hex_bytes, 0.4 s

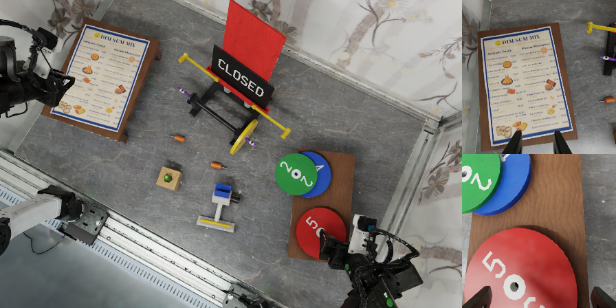R 275 893 -56, -10 80 59, 97 21 -12, 88. L -390 730 310, 25 82 51, 90 0 -44, 29. Camera 1022, -1 98 18, 100 1 0

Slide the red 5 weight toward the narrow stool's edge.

78180E8B580B7F67E1110800800800800800800AE6
